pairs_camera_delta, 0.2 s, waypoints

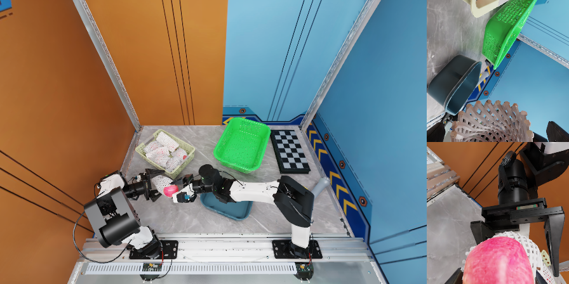R -170 202 735, -97 17 16, -18 -98 -6, 55. L -225 178 793, 85 -19 50, -2 -95 -32, 92. Camera 879, 0 -65 -76

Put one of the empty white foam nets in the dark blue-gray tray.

R: position x=+0 y=-2 z=+2 rotation rx=+0.1 ry=+0.2 rz=+0.3 grip=-41 | L: position x=+0 y=-2 z=+3 rotation rx=-0.5 ry=+0.6 rz=-0.2 grip=+1
